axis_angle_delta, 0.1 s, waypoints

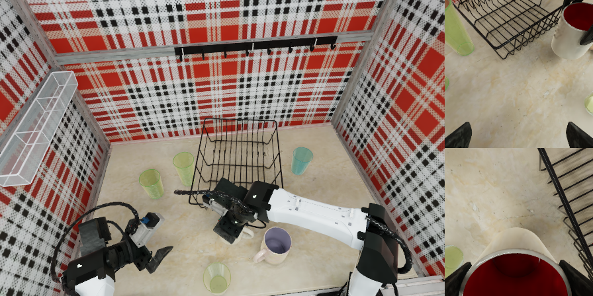R 233 41 139, 20 27 -94, 80 -60 0, 81. L 199 248 172, 51 -57 -64, -77 -64 -4, 94. Camera -71 69 856, 65 -4 -75, -10 -99 -3

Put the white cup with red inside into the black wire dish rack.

right position: 3.4 -1.7 6.9; rotation: -0.10 0.02 -0.99 2.5; gripper: 6.4
left position: -7.4 -4.4 0.3; rotation: 0.37 0.29 -0.88 25.6
